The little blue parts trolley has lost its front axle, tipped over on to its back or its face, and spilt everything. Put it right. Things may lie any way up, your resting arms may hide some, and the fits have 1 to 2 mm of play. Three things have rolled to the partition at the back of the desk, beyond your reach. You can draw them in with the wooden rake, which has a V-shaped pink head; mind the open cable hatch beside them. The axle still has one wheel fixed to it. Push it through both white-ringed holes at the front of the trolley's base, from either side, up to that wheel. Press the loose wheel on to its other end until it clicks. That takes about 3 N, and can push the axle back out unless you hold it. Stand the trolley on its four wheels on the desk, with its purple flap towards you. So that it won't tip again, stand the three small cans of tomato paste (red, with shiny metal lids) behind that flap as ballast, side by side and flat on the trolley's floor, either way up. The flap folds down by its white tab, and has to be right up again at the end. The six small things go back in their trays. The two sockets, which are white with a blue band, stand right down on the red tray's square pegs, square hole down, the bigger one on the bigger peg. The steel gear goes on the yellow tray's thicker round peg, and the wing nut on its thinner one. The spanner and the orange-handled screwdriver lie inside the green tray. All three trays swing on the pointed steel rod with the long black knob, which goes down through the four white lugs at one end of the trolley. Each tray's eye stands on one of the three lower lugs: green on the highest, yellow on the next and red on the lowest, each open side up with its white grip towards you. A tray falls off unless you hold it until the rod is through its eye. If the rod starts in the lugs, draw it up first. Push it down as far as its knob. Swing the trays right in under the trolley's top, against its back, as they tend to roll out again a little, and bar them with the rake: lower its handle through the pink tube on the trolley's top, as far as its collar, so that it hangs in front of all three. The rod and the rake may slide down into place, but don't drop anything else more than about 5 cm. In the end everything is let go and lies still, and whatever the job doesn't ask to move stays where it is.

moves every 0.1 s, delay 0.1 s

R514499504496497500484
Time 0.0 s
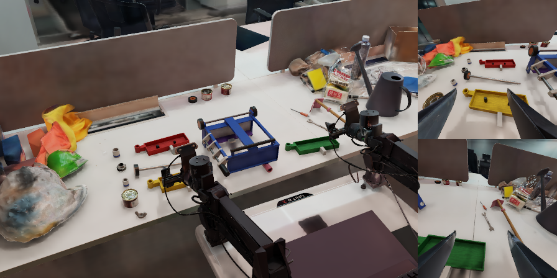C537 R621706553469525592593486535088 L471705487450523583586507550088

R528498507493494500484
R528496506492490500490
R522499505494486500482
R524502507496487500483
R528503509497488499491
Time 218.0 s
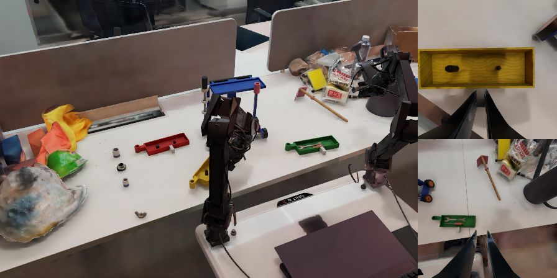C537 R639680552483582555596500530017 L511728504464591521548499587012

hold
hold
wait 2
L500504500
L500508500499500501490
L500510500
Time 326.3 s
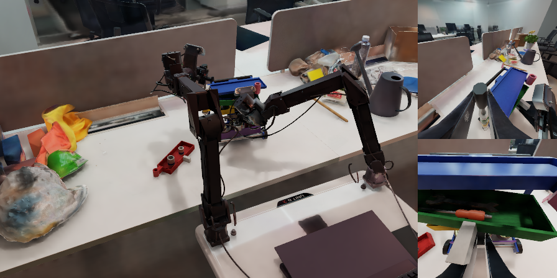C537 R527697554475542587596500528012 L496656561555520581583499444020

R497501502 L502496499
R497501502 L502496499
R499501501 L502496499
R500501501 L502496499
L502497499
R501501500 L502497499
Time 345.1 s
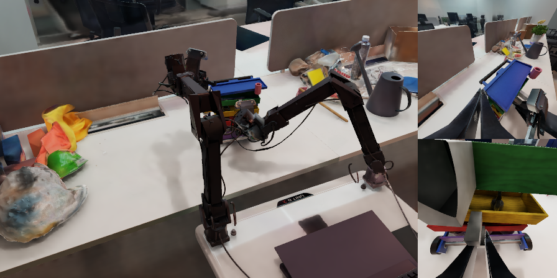C537 R528710553475540588596501527012 L496661558549530582586499449000

R503499502 L498502501
R503499502 L499502501
R502499502 L499502501
R502499501 L498502501
L498502501
L498502501
L498502501
R501499501500501500523 L498488501
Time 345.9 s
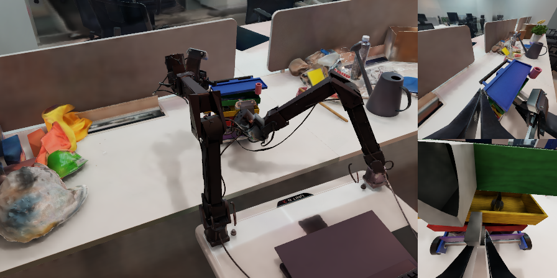C537 R528710553476540589597500526012 L497661558549530582586499449000

R500499501500501500523 L499473500500499500500
R500497491499499499518 L493469488499495501500
R495501478495494500500 L491464475500492501500
R494502475494493500500 L492462475502493501500
R493506476494493500492 L492469473502493501500
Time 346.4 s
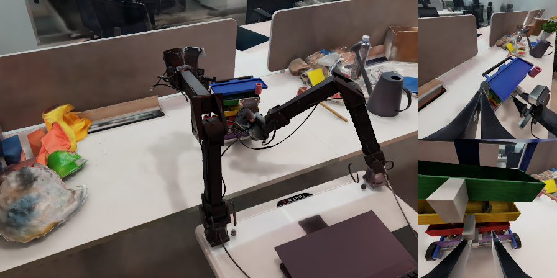C537 R532704551481535592598500520033 L492657552539541583591493460000

R494510479494493500492 L490480470500491500500
R493510480495493500494 L490483470501491500500
R489516485495492500473 L490483471501491501500
R486522491496491499474 L489486470500490501500
R484525493496490499487 L489487471500490501500
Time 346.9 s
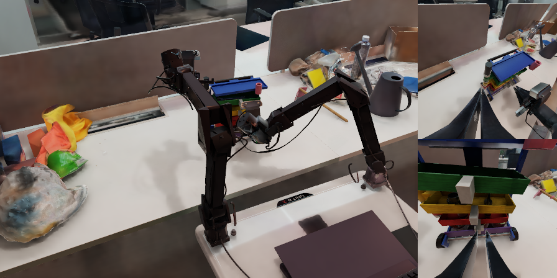C537 R532705547479533592598500522000 L486659536524552582597489479000

R485521493495491499500 L490489471501491501500
R487516493494492499500 L489491471501490502500
R487514493494492500500 L489491472501490502500
R489514498494492500500 L489491472501491502500
R490514503494492499500 L488492472500491501500
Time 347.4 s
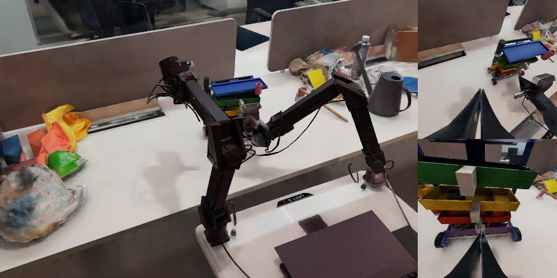C537 R532707547478532592597500523000 L480664520507562578599489499000

R489514506494492499500 L489493472500490501500
R489512506493492500500 L489494473500490502500
R488512505493491500500 L488495473500490502500
R488512505494491500500 L487496473500490502500
R487510501494491500500 L488498473500491502500
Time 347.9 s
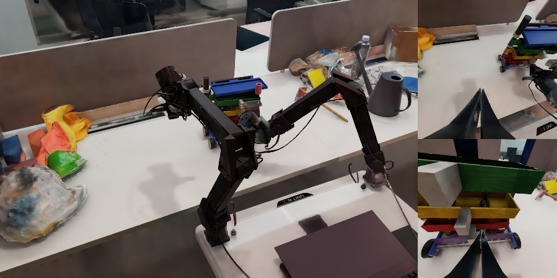C537 R534708554480532592598499522000 L473669503493572569597490521000

R486510495494491500500 L488498473500491503500
R485510492494491500500 L487498474500491503500
R485510492494491501500 L491493487503495504500
R484508484494491501500 L491494487503495504500
R483506477494491501500 L488496482502494504500
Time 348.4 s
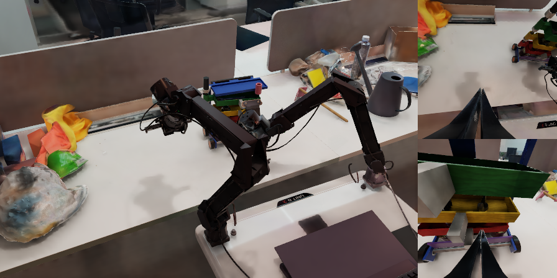C537 R533708554479533592597499523000 L469675489483578560593493537000

R484504473494493500500 L485499476500491504500
R488504481495494500500 L490495487502495504500
R491501486496495500500 L489496487502496504500
R491498486496496500500 L486499482501494505500
R490495483496496500500 L485502477500493505500
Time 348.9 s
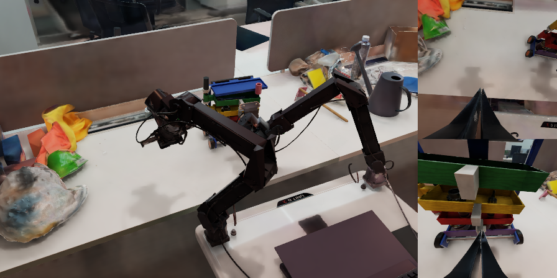C537 R531706547476534591597499526000 L464681476475584548586496551000

R491498485496495500500 L488497487502496505500
R493489491496495500500 L492491500504500506500
R494477494495496500500 L494487509506503506500
R494482501496496500500 L494486510507503506500
R496498507496495500500 L494486510507502506500
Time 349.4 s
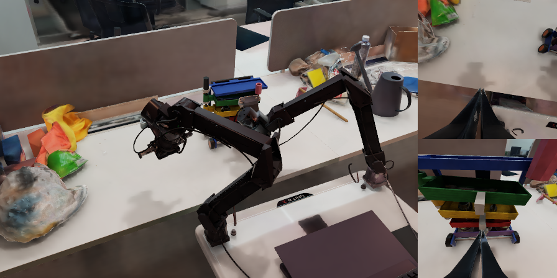C537 R530695546476533591597501525000 L462683470472586543583499556000

R497511511496495498500 L495486511507502505500
R494510510495494499500 L494485511507502505500
R493507510495494500500 L495487509506502504500
R492508509495493501500 L497492506504501503500
R491508504495493500500 L499496503
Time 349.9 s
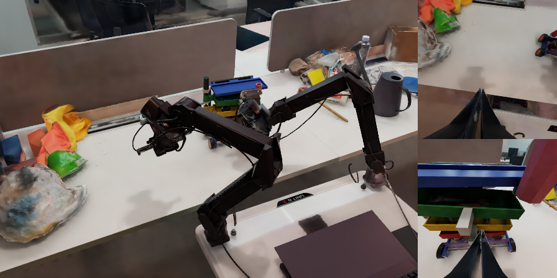C537 R533696554478533592597499523000 L461680472470583548584499554000

R489508498495493500500 L499498501
R485505480495493501500
R482502467495493501500
R482498462495494500500
R486498469495495499500
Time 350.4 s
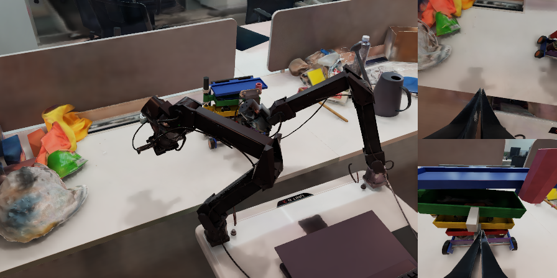C537 R530693546475533591596500526000 L461680472469582548584499554000

R491503480496496499500
R493502488496496499500
R493499493496496499500
R493496495495496499500
R493497495495496499500
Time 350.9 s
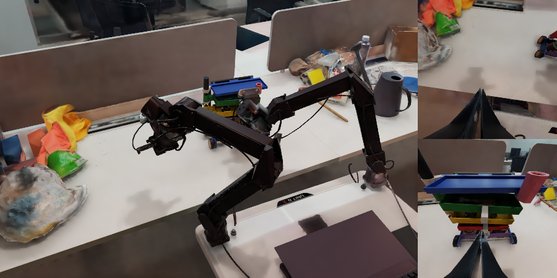C537 R529689543476533591597499526000 L461680472469582548584499554000

R493498494496495499500
R493499494496495499500
R493499494496495499500
R493499494495495500500
R493500494496496499500
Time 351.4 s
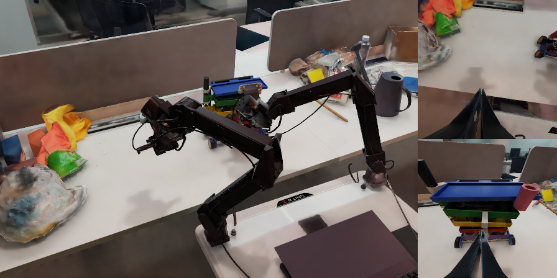C537 R529685543476533591597500526000 L461680472469582548584499554000

R492503494496495499500
R493506494496495499500
R493508494495495499500
R492508494495495500500
R492508494495495500500
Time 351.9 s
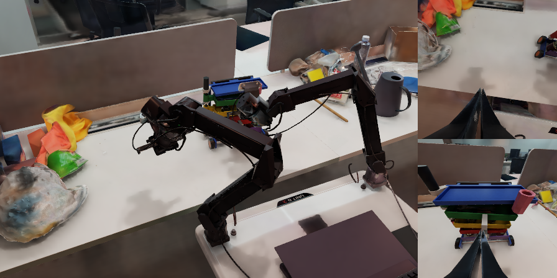C537 R529683543476533591597499526000 L461680472469582548584499554000

R492508494495495500500
R493507495496496500500
R495505497497497500500
R497503498
R498502499
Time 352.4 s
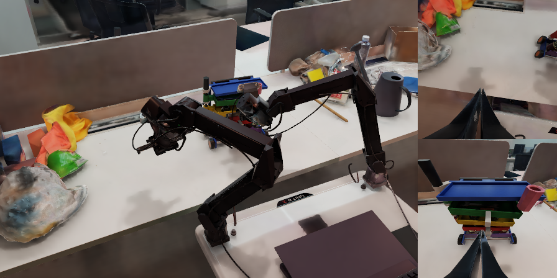C537 R527685542473537589596501529000 L461680472469582548584499554000

hold
hold
R501500508
R503500515
R505500520
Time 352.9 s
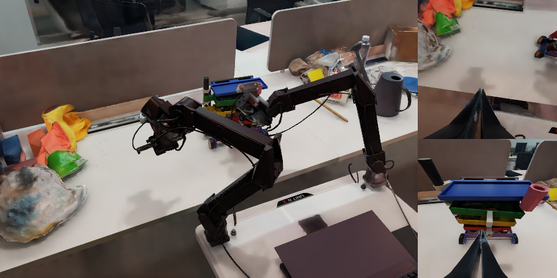C537 R527686543472537588595501530000 L461680472469582548584499554000

R506499521
R506498521
R505499520
R504499513
R502499505
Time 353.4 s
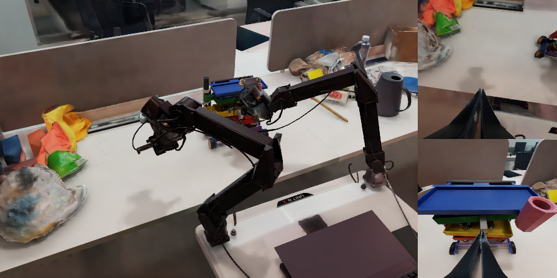C537 R529686552472538588595501530000 L461680472469582548584499554000

R506494488
R511490474
R511490475
R520492480499500498514
R529493482496499496506
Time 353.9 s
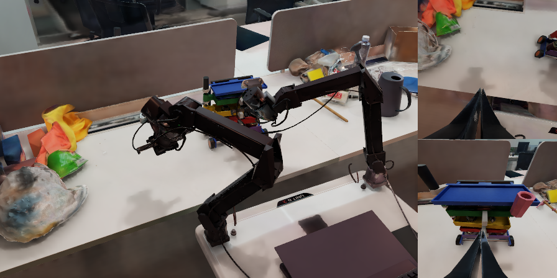C537 R532683543470539587595501532002 L461680472469582548584499554000

R524494489497500497500
R522501503496499497500
R528508517494497495505
R533506523493496495505
R520501515496497497505
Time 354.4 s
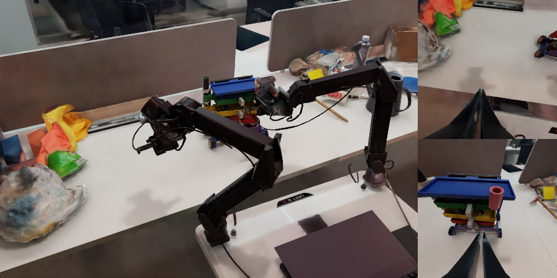C537 R546682546470547583594499534005 L461680472469582548584499554000

R517505514496497497506
R522508519495496496505
R529507526495496496500
R517503517497497498500
R515505515496496498505
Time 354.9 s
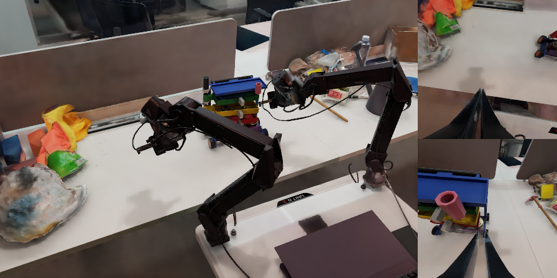C537 R556683555470554579593497537010 L461680472469582548584499554000

R520507520495496497505
R527507527495496497500
R516505516497497498500
R514506515496496498505
R519507520495495497505
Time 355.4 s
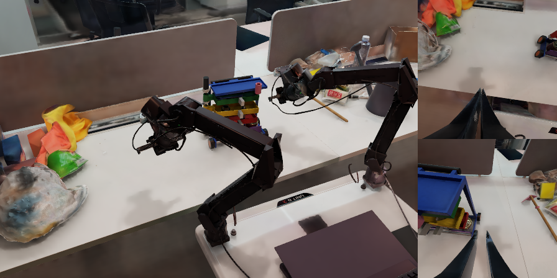C537 R564686563467560573590497543016 L461680472469582548584499554000

R527507528495496497500
R516505516497496497500
R514507515497496497505
R519508520495496497505
R526510527494497497500
